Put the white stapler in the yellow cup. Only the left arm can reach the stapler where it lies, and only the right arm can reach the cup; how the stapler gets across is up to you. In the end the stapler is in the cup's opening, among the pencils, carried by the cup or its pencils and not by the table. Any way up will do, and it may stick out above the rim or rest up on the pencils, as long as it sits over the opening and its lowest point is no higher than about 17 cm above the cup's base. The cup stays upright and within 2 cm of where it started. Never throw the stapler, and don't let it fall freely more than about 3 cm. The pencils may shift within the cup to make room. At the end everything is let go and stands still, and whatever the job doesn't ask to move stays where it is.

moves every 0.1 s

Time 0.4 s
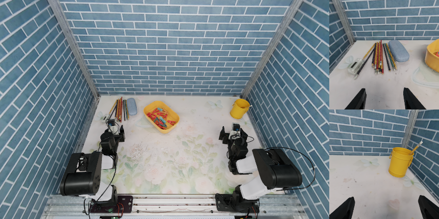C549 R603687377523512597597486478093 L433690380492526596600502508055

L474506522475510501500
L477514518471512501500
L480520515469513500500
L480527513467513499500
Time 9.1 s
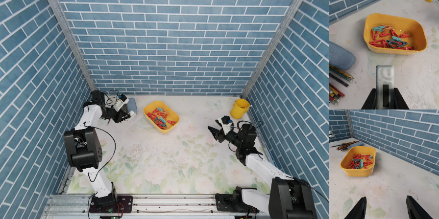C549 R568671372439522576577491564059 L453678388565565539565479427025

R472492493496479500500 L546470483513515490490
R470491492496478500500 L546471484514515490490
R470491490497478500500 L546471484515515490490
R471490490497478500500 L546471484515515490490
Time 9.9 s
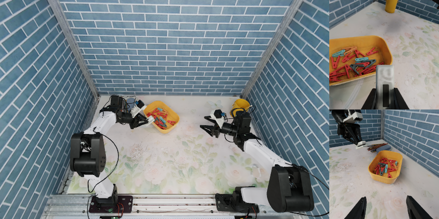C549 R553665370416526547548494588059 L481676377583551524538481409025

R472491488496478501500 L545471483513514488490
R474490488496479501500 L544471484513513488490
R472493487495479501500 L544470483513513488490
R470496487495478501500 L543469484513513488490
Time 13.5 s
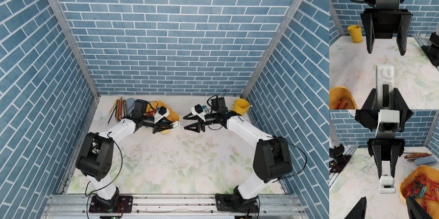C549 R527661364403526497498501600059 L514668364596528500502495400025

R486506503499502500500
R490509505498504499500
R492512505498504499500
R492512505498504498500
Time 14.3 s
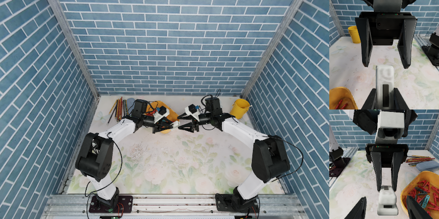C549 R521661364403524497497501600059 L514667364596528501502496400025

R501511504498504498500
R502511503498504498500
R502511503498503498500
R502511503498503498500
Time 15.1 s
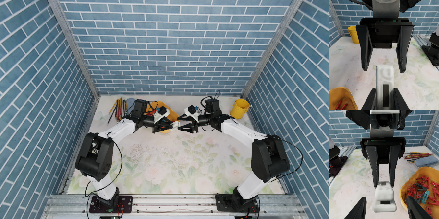C549 R521664365404526500501503600059 L514667364596528501502496400025

hold
hold
hold
hold
R500499499500499500460
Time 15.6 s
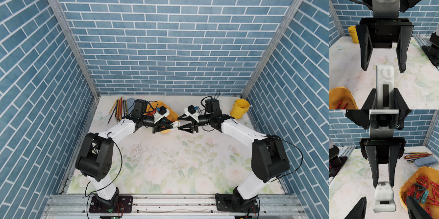C549 R521664366404527501501503600049 L514668364596528501502496400025

R500499499500499500460
R500498499500499500461
R500499500500500500472
R500498500500500500472
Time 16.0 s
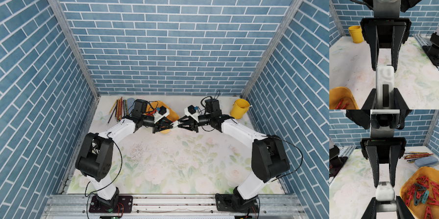C549 R521664365404526500501503600029 L514668365596528501502496400025

R500499500500500500472
hold
R504498500 L498500500500500499540
R507497501499501500490 L497500500500500499540
R521494503498505499490 L491498500500500499537
R534490505499508499490 L485496499500500500508
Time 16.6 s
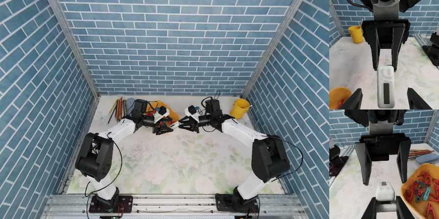C549 R523666366404528501503507600029 L514667365596528501502497400068

R533487505500508499490 L485496498
R535485505500510498490 L478495498
R536489506497513497490 L473494497
R532492507497513497490 L475496496
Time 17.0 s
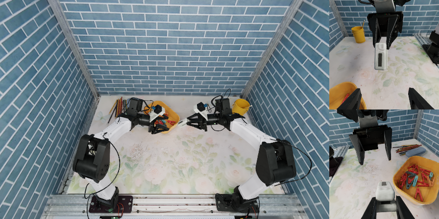C549 R535663369406531512515509598029 L507665366596528503503499400069

R537493511496516496490 L472495495497502499500
R538494512494518495490 L471494493497503499500
R531496509494515496490 L475496493497502499500
R533495512494517496490 L479499492496502499500
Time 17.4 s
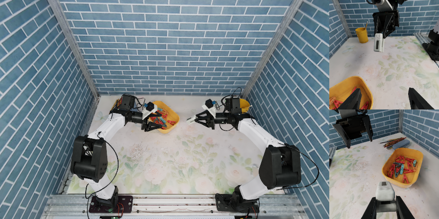C549 R545663374410536525532513594029 L499661366596528504504501400069

R535493513494519495490 L483503490495502499500
R530491512496516496490 L487502492495502499500
R535488514497518496490 L491502495495502499500
R537486516497519495490 L495504495495502499500
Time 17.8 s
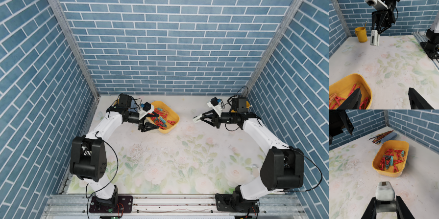C549 R555664377417543536547518586029 L496660365596529503502501400069

R531486514498516496490 L497506496494501498500
R534485515497518496490 L497508497494501498500
R537486515496519495490 L498508498494500498500
R532487513497517496490 L498509498494500499500
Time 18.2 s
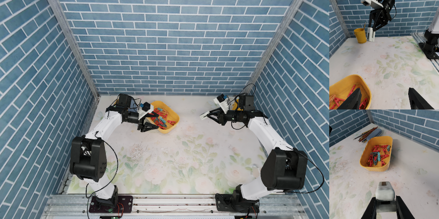C549 R565662382427549547562520576029 L496660364596527502501501400069

R536486515497518495490 L499509499495500499500
R538488515496519495490 L499509499495500500500
R533489514497517496490 L499506499497500500500
R537491516497519496490 L500503500
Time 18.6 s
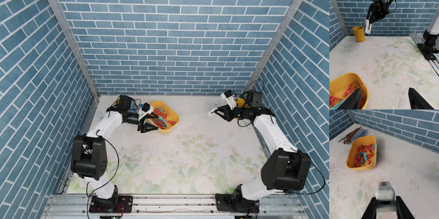C549 R575660386438555556575519564029 L495662364596527500501496400069

R539495517495520495490 L500500500
R534495516496517496490
R538495518495519495490
R540496518494520495490
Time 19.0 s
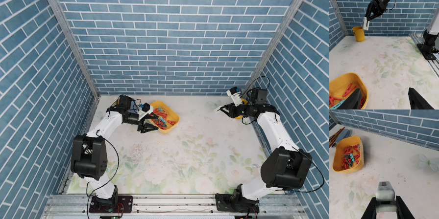C549 R585659391451561562585518549029 L495662364596527500501496400069

R535496516495518496490
R539496516495519495490
R542496516494521495490
R536496515496518496490
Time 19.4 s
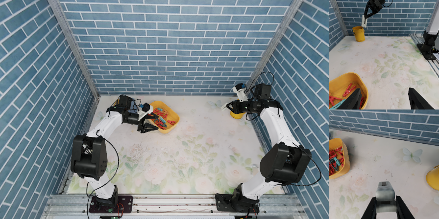C549 R595658396465567565593516533029 L495662364596527500501496400069

R540495516495520495490
R542496516494521495490
R537495515496518495490
R541496514496520495490
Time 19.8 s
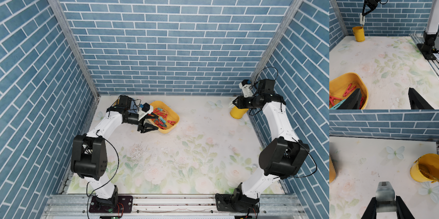C549 R605658400479572566598513516029 L495662364596527500501496400069

R543497513494522495490
R538495513496519495490
R539496513496519495490
R538498510495519495490
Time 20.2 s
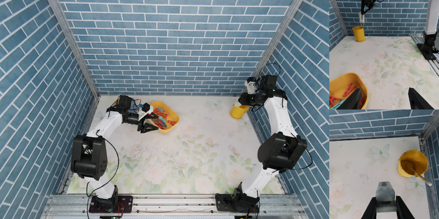C549 R615657404493577564600509500029 L495662364596527500501496400069

R538496512496519495490
R530497508497515496490
R526498505497513497490
R524497504498512497490
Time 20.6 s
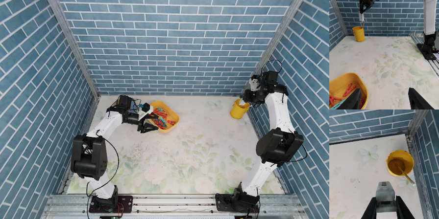C549 R622657407504580560599505487029 L495662364596527500501496400069

R524496506499511497490
R522497505499510497490
R520498505499510498490
R519497504500509498490
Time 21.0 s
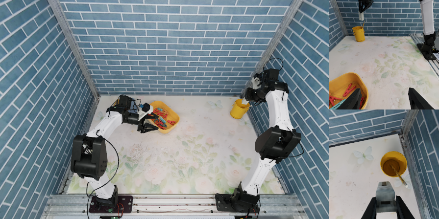C549 R626657409509581558598503481029 L495662364596527500501496400069

R518497504500509498490
R519497504500508497490
R517497505500508497490
R514498503501506498490
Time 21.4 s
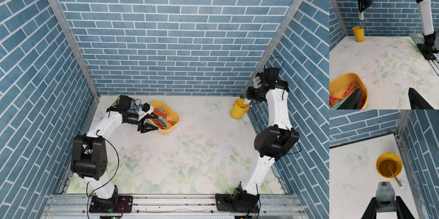C549 R629656410512582556597502476029 L495662364596527500501496400069

R512498502501505499490
R510498502501504499490
R510497502502504499490
R509497503502504498490
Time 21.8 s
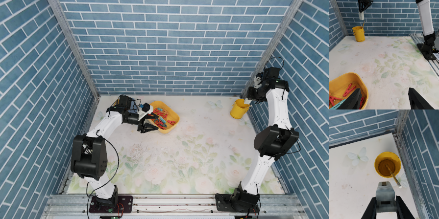C549 R629657410513582555597501475029 L495662364596527500501496400069

R508497503502503499490
R506497503502502499490
R504497504
R502497504
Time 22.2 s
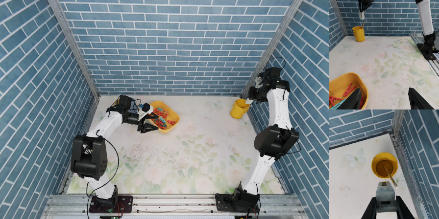C549 R631656410515582555596501472029 L495662364596527500501496400069

R500498503
R499498502
hold
hold
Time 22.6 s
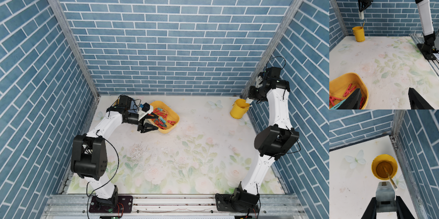C549 R632656410516581556596501472029 L495662364596527500501496400069

hold
R501505509501497499490
R504509519502495498490
R507515531504491496490
R509519539505489495490
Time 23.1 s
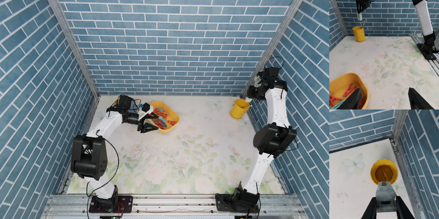C549 R633659416516580558597499475029 L495662364596527500501496400069

R508515533505489496490
R508514534505489496490
R507514534505488496490
R505511529505489497490
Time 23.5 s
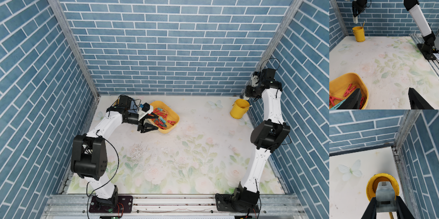C549 R637666427514577563598496483029 L495662364596527500501496400069

R502524518499492499490
R499534508494494500490
R498531505494496500490
R497536502492497501490
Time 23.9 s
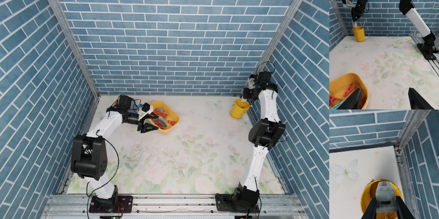C549 R638675431512579560599495487029 L495662364596527500501496400069

R497536501492497501490
R497536501492498501490
R498528499494498500490
R498523500495498500490
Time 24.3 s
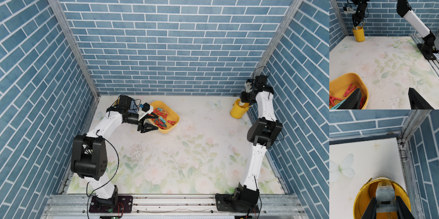C549 R638685431510583555599496487029 L495662364596527500501496400069

R498518500496498500490
R498520502496498500490
R497521502496498500490
R497517502497498500490
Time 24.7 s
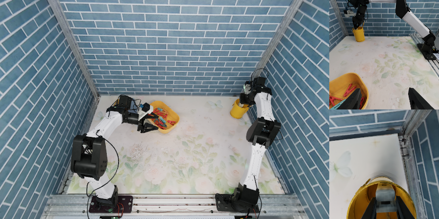C549 R638690431510585553599496487029 L495662364596527500501496400069

R497513501498498500490
R496511502
R496514502498498500490
R496517501497498500490
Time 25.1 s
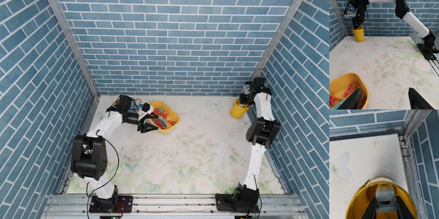C549 R638690432510584553599496487029 L495662364596527500501496400069

R495517500496498500490
R495515500496498500490
R495510500497498500490
R494505499498498500490
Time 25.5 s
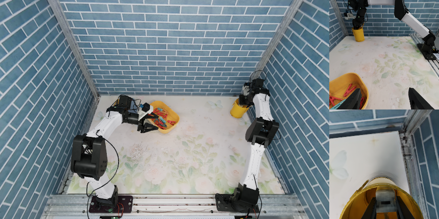C549 R639694433510585552599496487029 L495662364596527500501496400069

R494503498498498500490
R494503497498498500490
R495503497498498500490
R496503497
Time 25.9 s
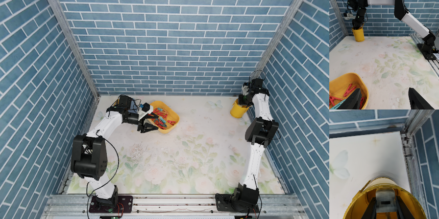C549 R638694433510585552599496488029 L495662364596527500501496400069

R498503497
R499503497
R499502497
R499502497
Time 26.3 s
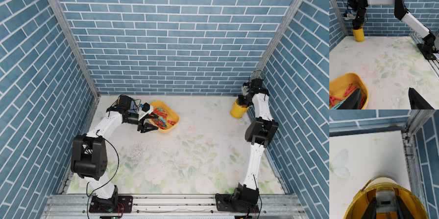C549 R637694433510586551599495489029 L495662364596527500501496400069

R500502498
hold
R500497500
R500497500
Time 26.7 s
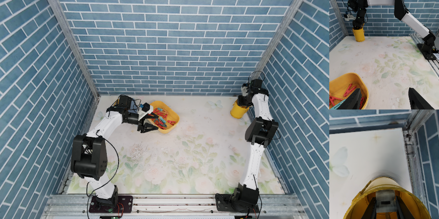C549 R637695432509586550599496489029 L495662364596527500501496400069

R500497500
R500497500
R500497500
R500497500
R500497500501500500514
R500497500501500500505
R500497500
R500497500
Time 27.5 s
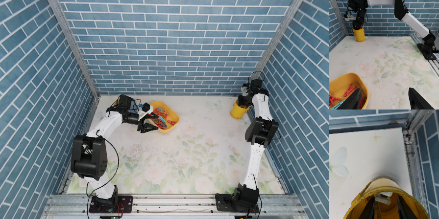C549 R637695432510586550599495489034 L495662364596527500501496400069

R500493500
R500489500502500500500
R500480500504500499500
R500470500506500499500
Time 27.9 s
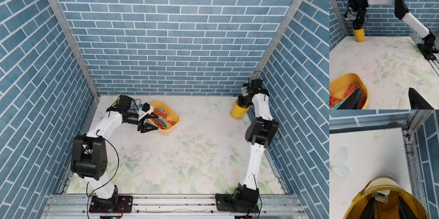C549 R637694432510586550599495489034 L495662364596527500501496400069

R500455498509499500500
R501444498511499500500
R500441491511499502500
R499442485510499503500
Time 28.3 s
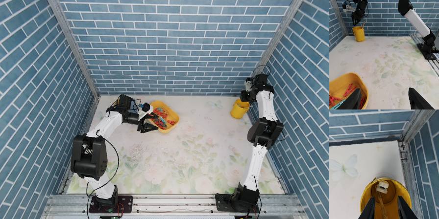C549 R636679430510581558599495489034 L495662364596527500501496400069

R501450482509500504500
R502457483507500505500
R502475490505500504500
R501491497502500504500
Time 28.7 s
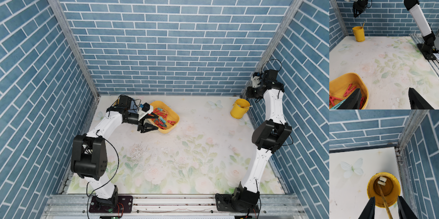C549 R636666425509577563599498489034 L495662364596527500501496400069

R500499500501500503500
hold
hold
R502500501
